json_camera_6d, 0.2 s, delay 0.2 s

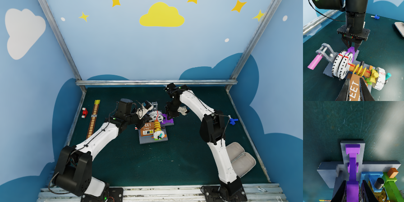R 107 101 984, -25 64 73, 15 77 -62, 27. L -15 90 847, 71 0 70, 51 68 -52, 16. Camera 906, 2 -63 -78
{"right": {"position": [0.107, 0.101, 0.984], "rotation": [0.958, 0.045, 0.283, 0.148, 0.768, -0.623], "gripper": 0.027}, "left": {"position": [-0.015, 0.090, 0.847], "rotation": [0.480, -0.730, -0.486, 0.510, 0.683, -0.523], "gripper": 0.016}}

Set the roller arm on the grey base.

{"right": {"position": [0.115, 0.082, 0.963], "rotation": [0.958, 0.045, 0.282, 0.148, 0.766, -0.625], "gripper": 0.027}, "left": {"position": [-0.016, 0.090, 0.847], "rotation": [0.480, -0.730, -0.487, 0.512, 0.683, -0.521], "gripper": 0.015}}
